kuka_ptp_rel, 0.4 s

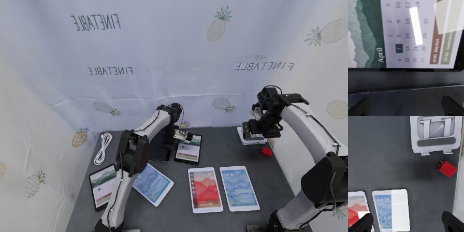R joints 1 96 94 -77 1 4, 341 -300 197, 17 1 -99, -4 -100 -2, 91. L joints -28 140 124 -72 5 75, 421 74 44, -1 -8 -100, -97 23 -1, 92. Camera -76 54 812, 67 0 -74, -3 -100 -3

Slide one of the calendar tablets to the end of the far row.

R: PTP_REL {A1 -2.15, A2 -1.17, A3 5.28, A4 -4.59, A5 -0.07, A6 -2.37}
R: GRIP(92.0)
L: PTP_REL {A1 0.08, A2 -0.57, A3 -2.32, A4 2.16, A5 -0.32, A6 -0.65}
